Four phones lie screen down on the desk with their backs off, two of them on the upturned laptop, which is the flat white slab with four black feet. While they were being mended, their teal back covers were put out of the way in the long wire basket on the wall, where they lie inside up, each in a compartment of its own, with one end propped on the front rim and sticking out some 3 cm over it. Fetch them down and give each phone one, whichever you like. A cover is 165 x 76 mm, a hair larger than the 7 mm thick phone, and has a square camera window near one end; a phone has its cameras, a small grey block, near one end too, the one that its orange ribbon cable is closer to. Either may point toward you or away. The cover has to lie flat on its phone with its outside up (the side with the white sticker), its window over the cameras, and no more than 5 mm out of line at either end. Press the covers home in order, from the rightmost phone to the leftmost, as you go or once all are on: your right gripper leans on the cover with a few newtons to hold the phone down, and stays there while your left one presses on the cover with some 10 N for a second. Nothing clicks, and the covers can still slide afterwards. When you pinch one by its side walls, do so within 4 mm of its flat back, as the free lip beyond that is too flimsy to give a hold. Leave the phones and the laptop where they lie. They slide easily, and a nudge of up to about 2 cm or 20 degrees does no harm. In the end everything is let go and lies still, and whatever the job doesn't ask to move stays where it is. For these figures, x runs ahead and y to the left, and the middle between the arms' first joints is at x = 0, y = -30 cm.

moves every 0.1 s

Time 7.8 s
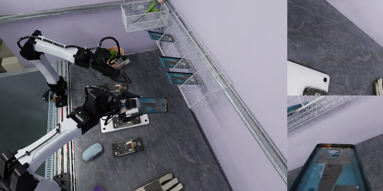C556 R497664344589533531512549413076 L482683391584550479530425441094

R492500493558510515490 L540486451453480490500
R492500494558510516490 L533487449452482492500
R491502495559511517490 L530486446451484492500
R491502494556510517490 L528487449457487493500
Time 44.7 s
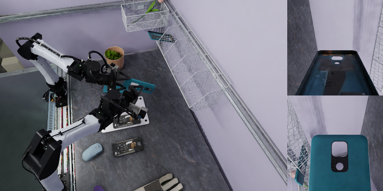C556 R495680375566525571469595495092 L479678388594533507533406505076

R503499501 L495490502496500496490
R502499501 L496490502497500496490
L498493501498500497490
L500498500
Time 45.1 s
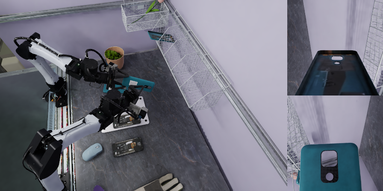C556 R496680375567524570470595496092 L478675388595529506529405508076

L500502500
L500502500
L500502500
L500502500
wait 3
R500501500
R500502500
R500502500 L500501499
R500502500 L500501498
L499502492501502501490
L497501485501503501490
L495501477501506501490
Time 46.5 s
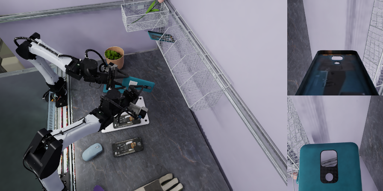C556 R496680375567523570470595497092 L478675388596529505529405508076

L493501470501507501490
R499502499 L494501474501506501490
R499502499 L496501481501505501490
R499502499 L498501491
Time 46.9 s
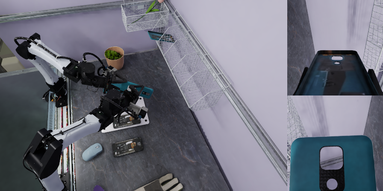C556 R496680375567523570470595497092 L476675380596529499529405506076

R499503499 L499501495
R499503499 L499501495
R499502499 L499501495
R499503499 L499501495
R499503499 L499501496
R499503499 L500501498
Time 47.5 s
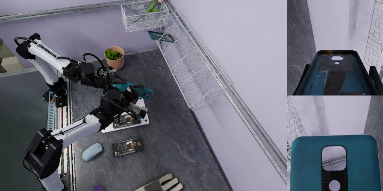C556 R496680375567523570470595497092 L476676379595530498530405506076

hold
hold
hold
hold
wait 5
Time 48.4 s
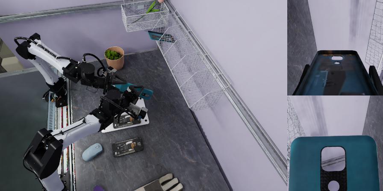C556 R496681375567524570470595496092 L475676379595530498530405505076

R500499500500500500469 L501498500
R500499500500500500469
R500498500501500500484
R500498500501500500487
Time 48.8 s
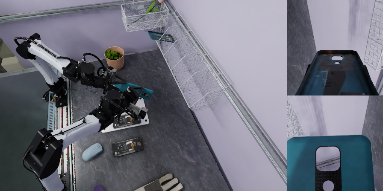C556 R496681375567524570470595496075 L476675379595530498530405505076

R500498500500500500487
R500498500500500500487
R500498500
R500498500
R500498500
R500498500
hold
R500498500
R500498500
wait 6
R500498500 L500501500500500500518
L500500499500500500518
R501498500 L500500499500500500513
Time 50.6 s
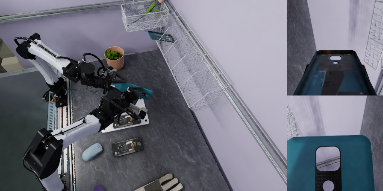C556 R496682375567525570469595495075 L476675379595530498530405505093

R501496501
R501495501
R501496500
R500497499 L493498500
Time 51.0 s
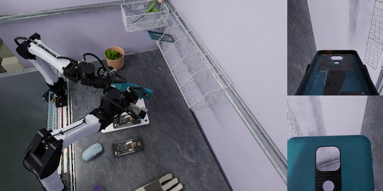C556 R496681375567525570469595495075 L476676379595530497530405505093

R500498498 L486496501
R499500489499500499490 L479490506504500500500
R497502480497500498490 L472482514509500499500
R493513473487499497490 L489479530521500499500
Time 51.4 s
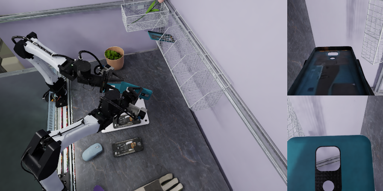C556 R494680373566525571471595494075 L471671379596529496529404501093

R493525470478499496490 L508481542532501500500
R492544472463497495490 L531481557543501500500
R489558473453496494490 L544478564550504501500
R486562472448493493490 L545482563552507503500
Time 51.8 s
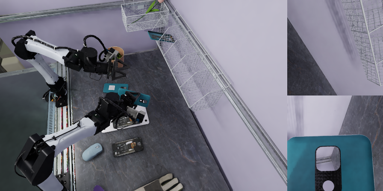C556 R492688367566541564477591465075 L481663399596527510529410467093

R484556470447491493490 L541484562553508505500
R481549468446488493490 L534485565553509506500
R481544466445486492490 L531484569554509507500
R480540462446484493490 L525485571552509507500
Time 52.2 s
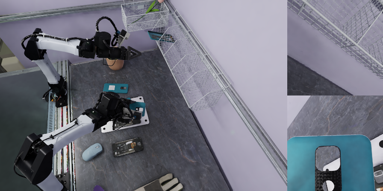C556 R486699360563562547492565425075 L494658424595525520532439427093

R480539459446483495490 L521486570551508508500
R479538457447481497490 L515488568548508509500
R479536458449481498490 L512489567547508509500
R481541467458484499490 L507492551537507508500
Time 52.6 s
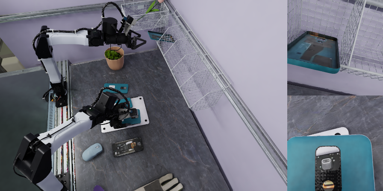C556 R480706352559576528511527404075 L499653449593522528533479408093

R484545477466488500490 L504495534529506507500
R489545487476493501490 L503498512518506505500
R492543491483497501490 L503498501510505502500
R495533490488500501490 L502499498505504501500
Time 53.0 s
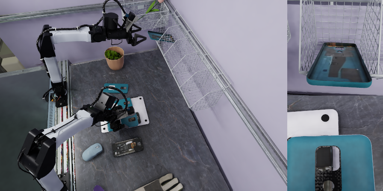C556 R477713351557580520520510403075 L499653456593522529530497405093

R497525489491501500490 L501500498503503500500
R499520489493502500490 L501500498
R498520489493502501490
R498520489493502501490
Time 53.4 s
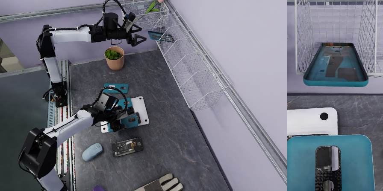C556 R477715350557580518521508402075 L499653455594522527528500404093

R498520489493502501490
R498518490494502501490
R498512494496501501490
R499504497
